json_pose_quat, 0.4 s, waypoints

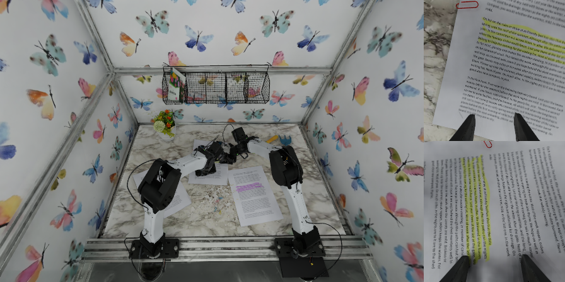R 459 0 15, 12 63 -77, 98 -18 0, 60. L 353 103 52, 32 10 -94, 20 -98 -3, 43. Camera -123 67 890, 63 -1 -78, -1 -100 0
{"right": {"position": [0.459, 0.000, 0.015], "rotation": [0.218, -0.723, -0.602, -0.261], "gripper": 0.060}, "left": {"position": [0.353, 0.103, 0.052], "rotation": [0.033, -0.981, -0.098, -0.167], "gripper": 0.043}}

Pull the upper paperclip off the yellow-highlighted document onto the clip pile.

{"right": {"position": [0.453, -0.009, -0.013], "rotation": [0.198, -0.737, -0.603, -0.234], "gripper": 0.059}, "left": {"position": [0.417, 0.133, 0.055], "rotation": [0.026, -0.979, -0.117, -0.162], "gripper": 0.049}}
